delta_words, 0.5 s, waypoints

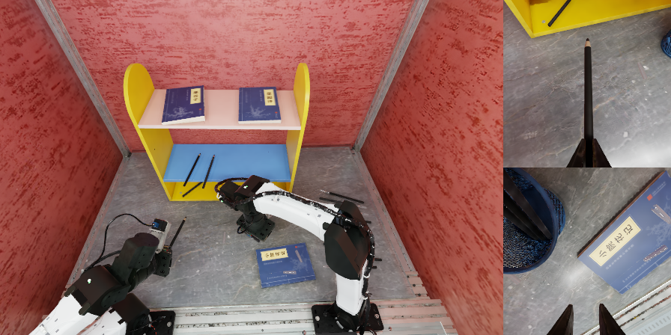R 18 724 344, 10 99 1, 80 -7 -60, 23. L -259 708 293, 16 72 67, 97 0 -24, 7. Camera 855, 0 75 66, 100 0 0

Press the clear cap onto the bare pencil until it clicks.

R left 86 down 19 near 2 tipnear 1 ccw 17 tipleft 3 close 1 L close 7
